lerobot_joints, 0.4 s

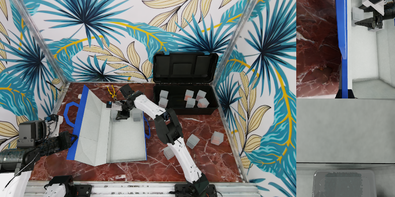R joints 38 143 126 -47 -30 -51, 408 116 62, -2 63 -78, 100 7 4, 50. L joints 3 39 59 -70 22 -18, 177 248 245, 60 -34 -73, 7 -88 47, 5. Camera -111 -66 884, 62 -1 -78, 0 -100 1
{"right_j1.pos": 37.7, "right_j2.pos": 142.7, "right_j3.pos": 126.1, "right_j4.pos": -47.1, "right_j5.pos": -29.6, "right_j6.pos": -50.9, "right_grip.pos": 54, "left_j1.pos": 3.4, "left_j2.pos": 39.0, "left_j3.pos": 58.6, "left_j4.pos": -70.2, "left_j5.pos": 22.4, "left_j6.pos": -18.3, "left_grip.pos": 5}

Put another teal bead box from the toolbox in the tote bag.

{"right_j1.pos": 37.6, "right_j2.pos": 142.1, "right_j3.pos": 124.9, "right_j4.pos": -46.6, "right_j5.pos": -29.6, "right_j6.pos": -51.0, "right_grip.pos": 52, "left_j1.pos": 3.4, "left_j2.pos": 39.0, "left_j3.pos": 58.6, "left_j4.pos": -70.2, "left_j5.pos": 22.4, "left_j6.pos": -18.3, "left_grip.pos": 0}
